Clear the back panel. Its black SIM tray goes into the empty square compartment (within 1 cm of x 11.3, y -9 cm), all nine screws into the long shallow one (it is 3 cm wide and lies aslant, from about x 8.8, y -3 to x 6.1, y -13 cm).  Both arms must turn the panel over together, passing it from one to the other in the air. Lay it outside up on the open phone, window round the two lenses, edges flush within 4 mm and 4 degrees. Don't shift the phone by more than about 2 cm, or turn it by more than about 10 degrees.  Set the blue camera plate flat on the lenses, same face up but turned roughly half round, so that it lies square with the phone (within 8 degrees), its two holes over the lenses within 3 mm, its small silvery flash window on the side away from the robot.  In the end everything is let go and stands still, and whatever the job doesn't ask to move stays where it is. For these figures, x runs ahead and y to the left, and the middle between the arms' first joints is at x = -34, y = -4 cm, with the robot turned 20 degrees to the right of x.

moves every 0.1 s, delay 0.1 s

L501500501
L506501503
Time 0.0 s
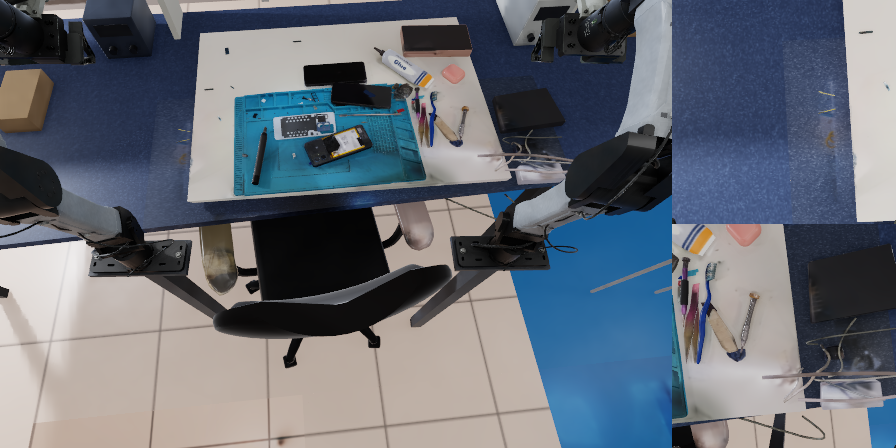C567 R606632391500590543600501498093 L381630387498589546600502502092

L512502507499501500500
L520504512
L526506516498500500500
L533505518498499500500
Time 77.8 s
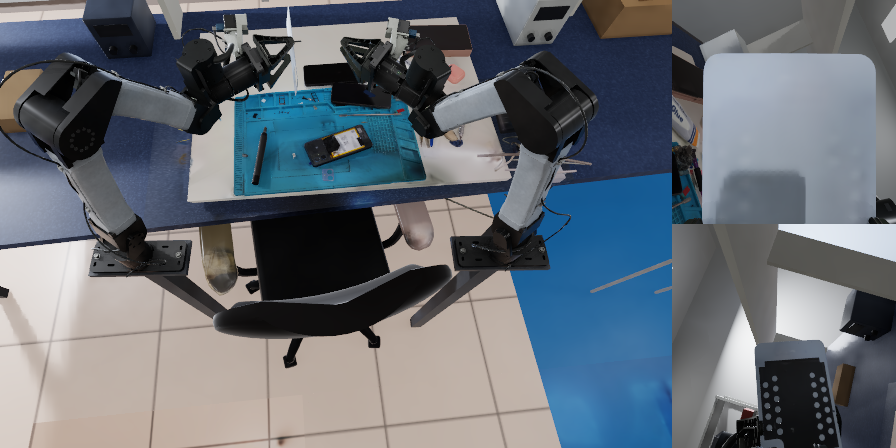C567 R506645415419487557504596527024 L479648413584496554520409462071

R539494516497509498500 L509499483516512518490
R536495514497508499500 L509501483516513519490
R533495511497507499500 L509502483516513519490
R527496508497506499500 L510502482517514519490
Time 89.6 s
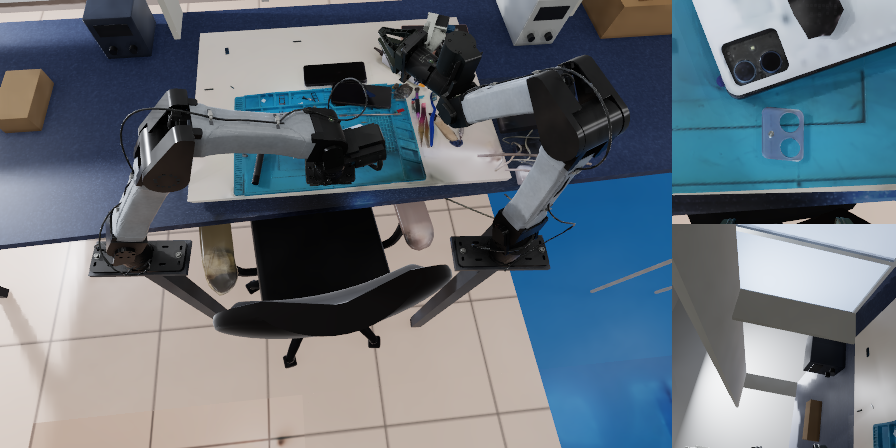C567 R526648425429498571513598516024 L499690364499592539600499505043

L504497503
L503497502
L502498502
hold
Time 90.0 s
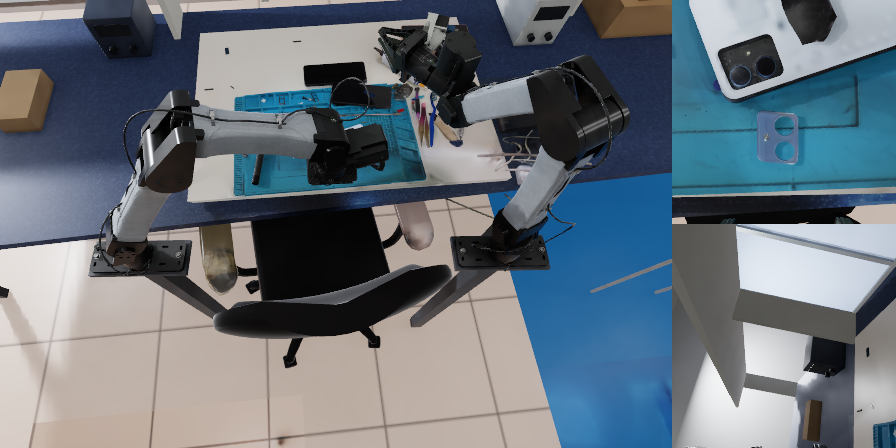C567 R526648425429498571513598516024 L500690364499591541600499505043

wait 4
L499503502
L498506505
L495514511
L492521516
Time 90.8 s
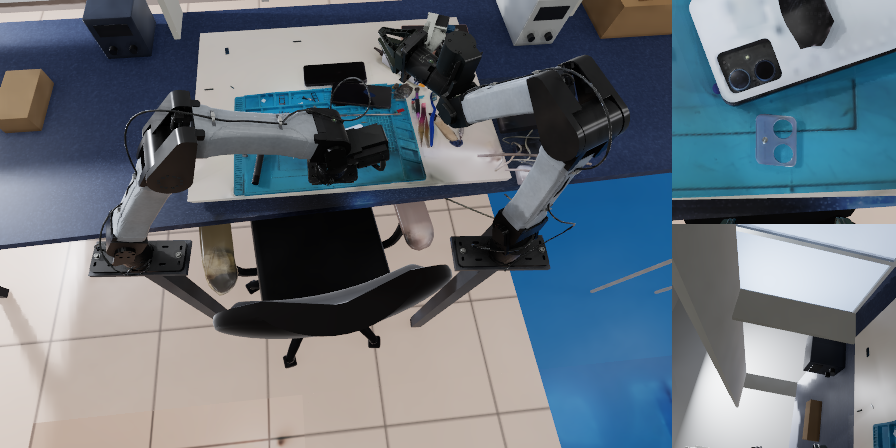C567 R526648425429498571513598516024 L501689365499591542600498505043

L486527517499500504500
L484529516498500505500
L487529510498501505500
L489530504498501504500
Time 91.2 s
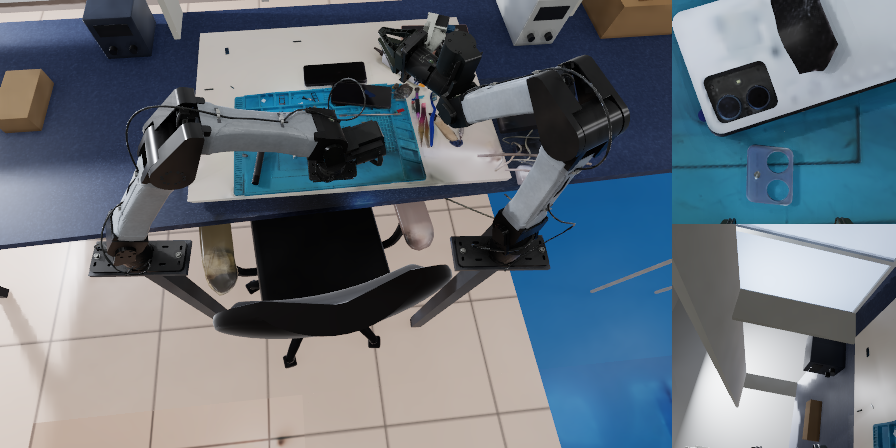C567 R526648425429498571513598516024 L500695370500590543600497507043

L490529501498501504500
L489529500498501504500
L489523500498501504500
L489519500498501504500
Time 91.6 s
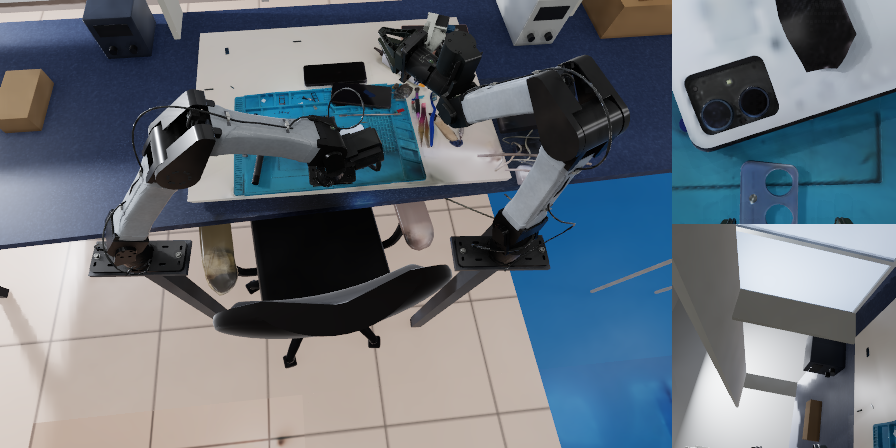C567 R526648425429498571513598516024 L500701370500590543600497507043

L490514501498501503500
L491512501498501503500
L490511501498501503500
L490510501498501503500
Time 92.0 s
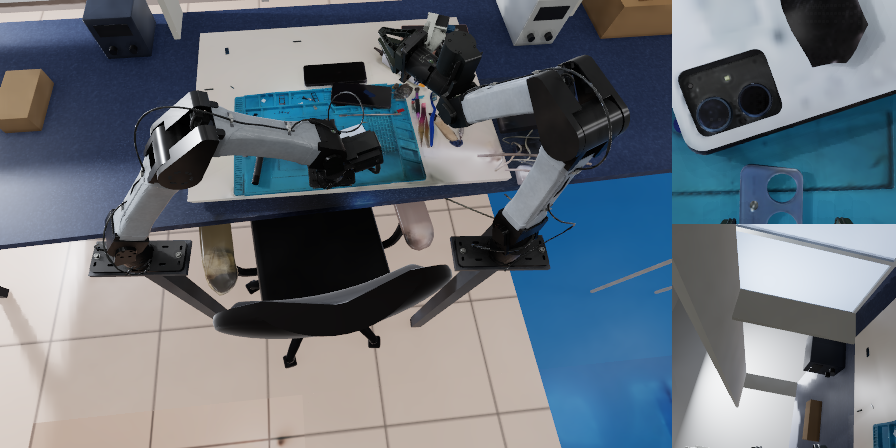C567 R526648425429498571513598516024 L500703370500590543600497507043

L490510501498501503500
L490510501498501503500
L493507501498501502500
L494506500
L494506500
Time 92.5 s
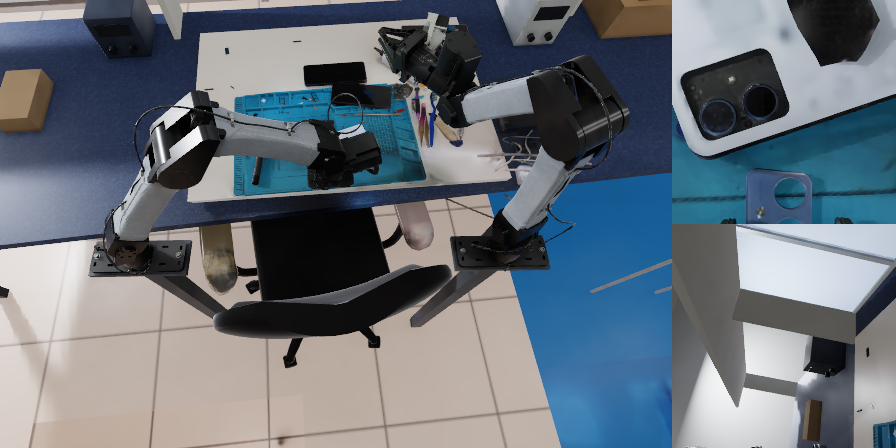C567 R526648425429498571513598516024 L499704370499590543600499505043

L494506500
L494506500498499502478
L494506500498499502478
L496505499498499501489
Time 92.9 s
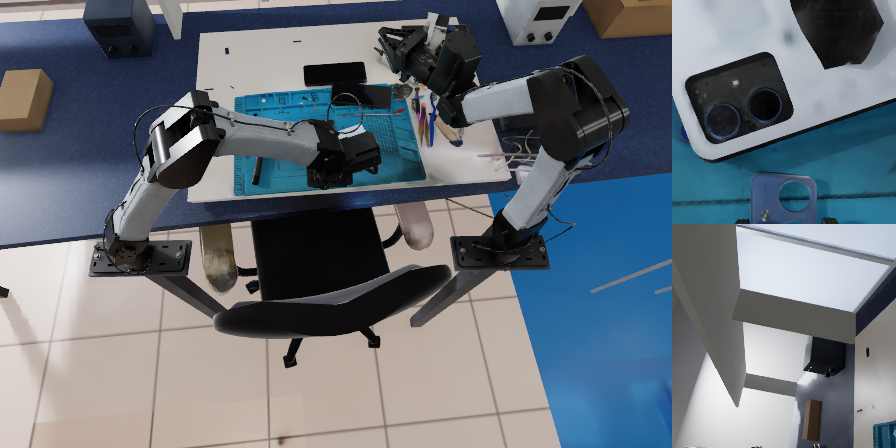C567 R526648425429498571513598516024 L498704371498590543600500505029

L497505498498500500494
L497505498498500500494
L497505498498500501495
L498499499499499500505
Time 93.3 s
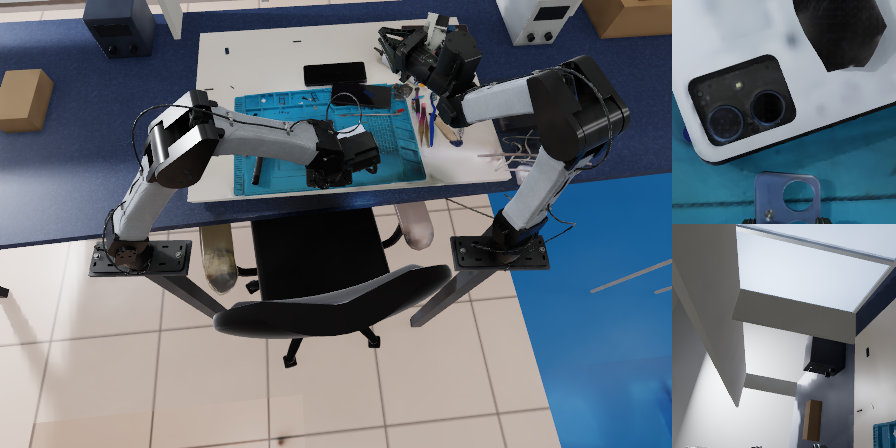C567 R526648425429498571513598516024 L498704371499590543600499505027

L500493499499499499500
L502483500500500497500
L504473500501500494500
L506467500501500493500
L508461500502500492500
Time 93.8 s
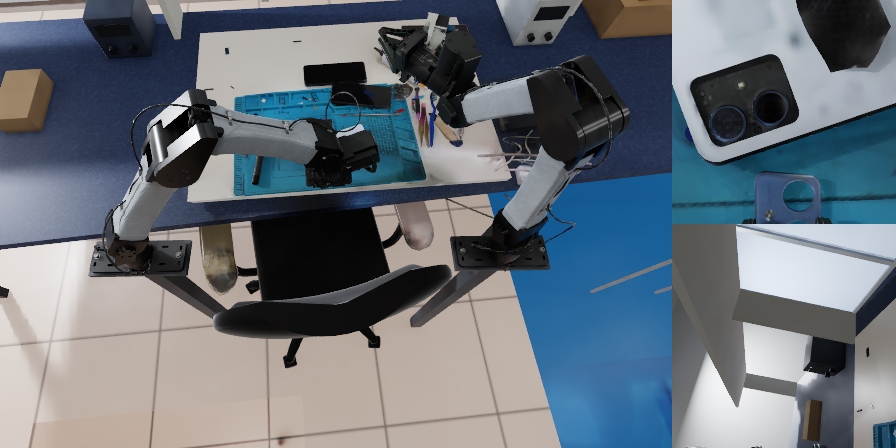C567 R526648425429498571513598516024 L498703371499591542600498506027

L509463501503500492500
L509467502503500493500
L508471502503500494500
L508473502503500495500
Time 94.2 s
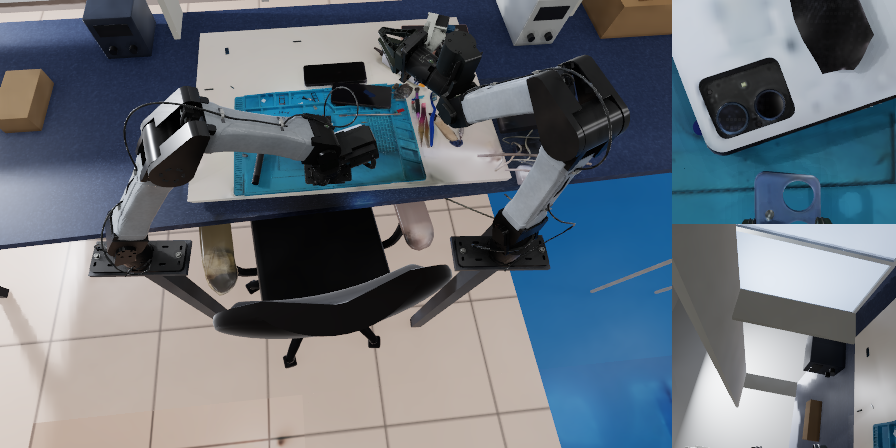C567 R526648425429498571513598516024 L498700371501591541600496506027

L508473502503500494500
L509473503504500494500
L509475503504500494500
L508481502503500496500
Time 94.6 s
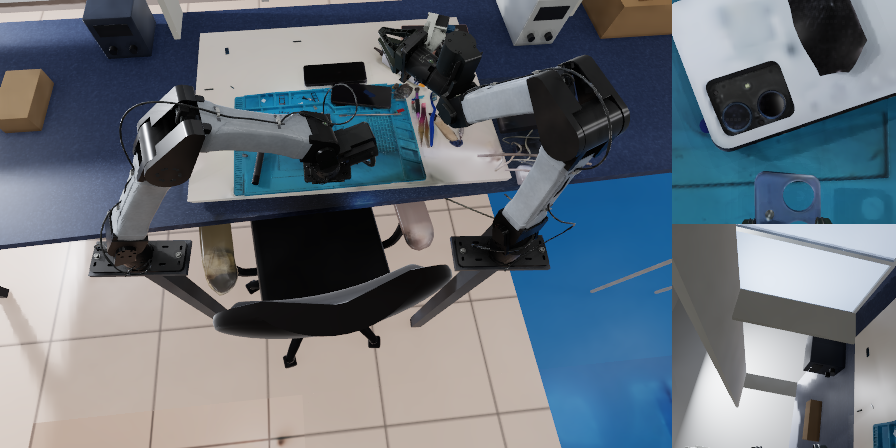C567 R526648425429498571513598516024 L499696371504591542600493506027

L506489502502500498500
L503496501
hold
hold
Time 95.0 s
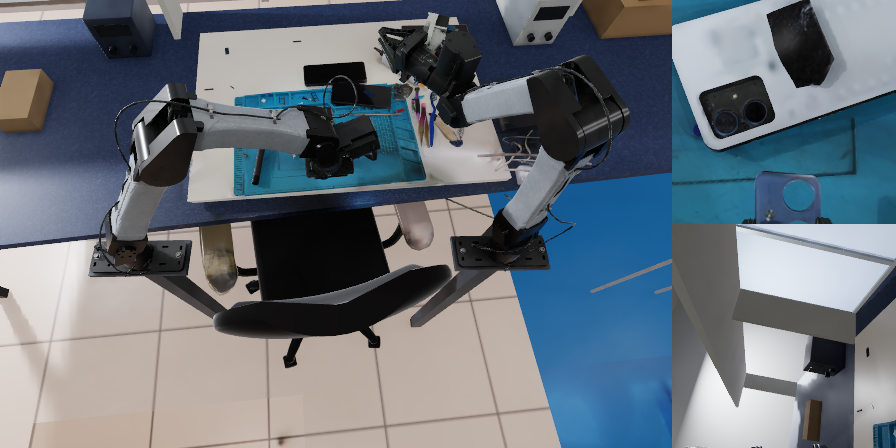C567 R526648425429498571513598516024 L500694372505590543599491506027

hold
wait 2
L500496500501502499500
L500491501501504498500
L496488502501510499500
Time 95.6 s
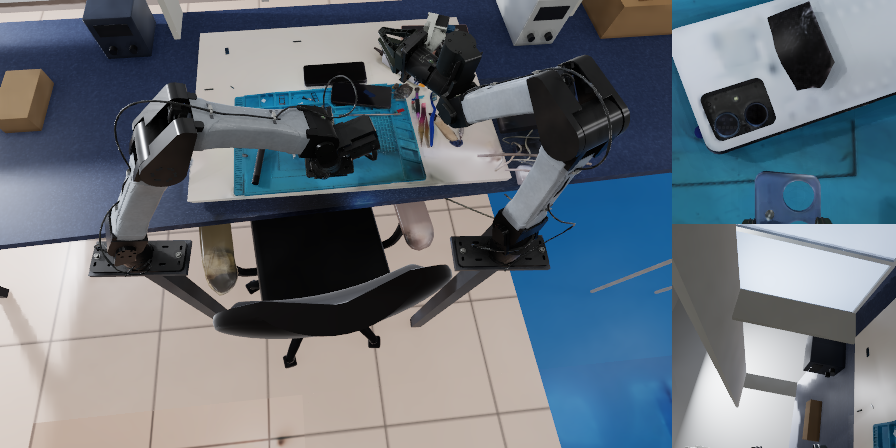C567 R526648425429498571513598516024 L500693372506590544599491506027

L494488502502516499500
L488496501501523503500
L484504502500527506500
L482510501500529509500
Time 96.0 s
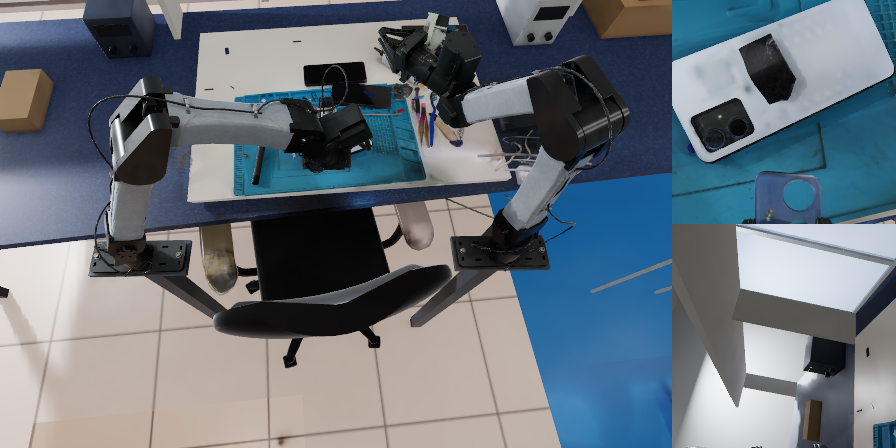C567 R526648425429498571513598516024 L500686374518587547598486488027

L483513499500531509500
L484512498499532509500
L485512498499533509500
L486511498499533508500
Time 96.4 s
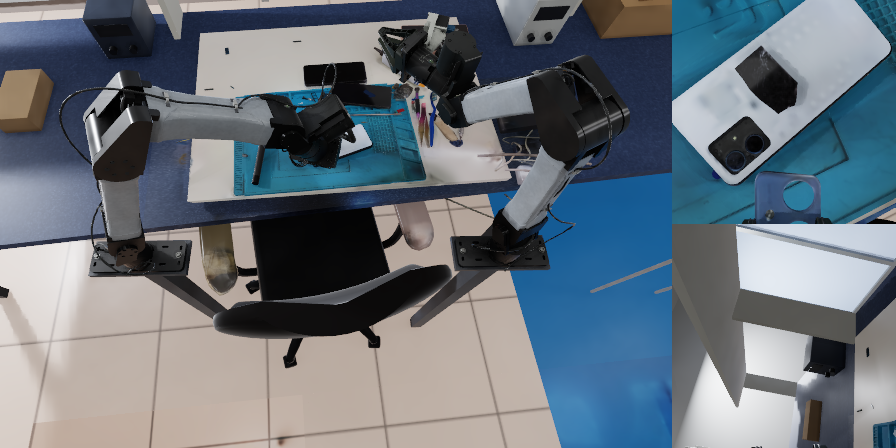C567 R526648425429498571513598516024 L496686375524587543593491466027

L486512497499533507500
L486512496499534507500
L487512495499534507500
L487512495499534506500
